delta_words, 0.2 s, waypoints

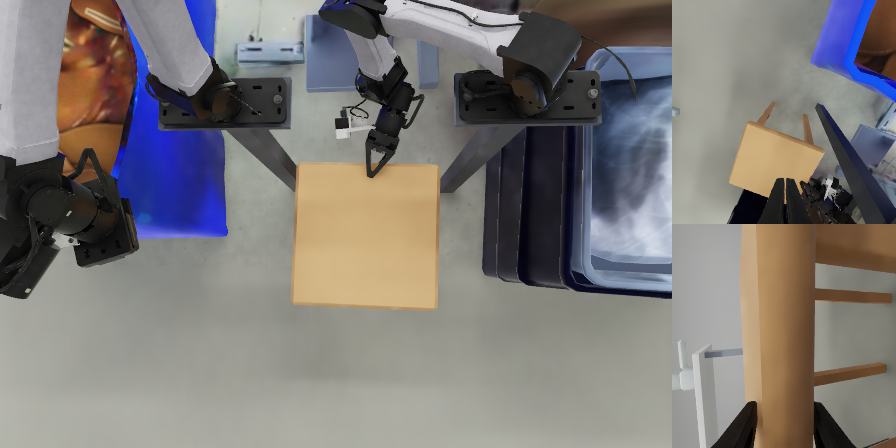R -1 1040 209, -35 31 -88, 3 94 33, 39. L -343 628 43, -9 99 -12, -32 8 94, 2. Camera 711, -8 99 8, 100 8 0

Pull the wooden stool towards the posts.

R left 27 up 10 away 53 tipaway 6 ccw 1 tipleft 6 close 39 L right 0 close 1
